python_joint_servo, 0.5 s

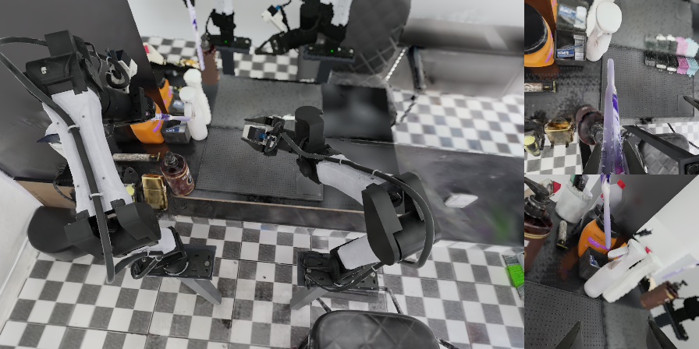R joints 26 83 42 26 -39 -50, 318 51 214, 38 91 -19, 75 -18 64, 46. L joints 26 78 102 -90 27 15, 262 274 322, 52 -24 -82, 1 -96 29, 15. Camera -166 -7 831, 49 1 -87, 6 -100 2
right.servo_j([0.462, 1.454, 0.741, 0.449, -0.684, -0.869])
right.gripper.move(0.046)
left.servo_j([0.446, 1.361, 1.772, -1.575, 0.464, 0.261])
left.gripper.move(0.015)

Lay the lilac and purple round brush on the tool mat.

right.servo_j([0.470, 1.460, 0.765, 0.454, -0.711, -0.882])
right.gripper.move(0.045)
left.servo_j([0.287, 1.374, 1.651, -1.500, 0.630, 0.086])
left.gripper.move(0.000)
